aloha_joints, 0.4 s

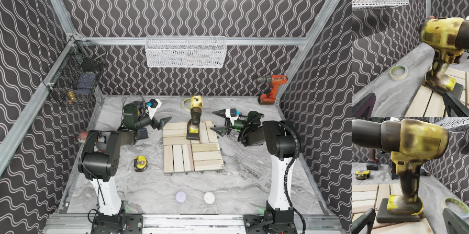R joints 5 130 62 74 -74 -1, 447 -117 133, 21 98 3, 97 -22 11, 89. L joints -7 106 54 42 47 14, 462 131 183, 60 -79 -15, -80 -59 -11, 90. Camera -134 75 876, 63 0 -78, 0 -100 0
[-0.129, 1.852, 0.936, 0.732, 0.818, 0.252, 0.99, 0.079, 2.276, 1.090, 1.294, -1.297, -0.013, 0.99]

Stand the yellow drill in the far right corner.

[-0.141, 1.805, 0.902, 0.670, 0.933, 0.179, 1.00, 0.079, 2.276, 1.090, 1.294, -1.297, -0.013, 1.00]
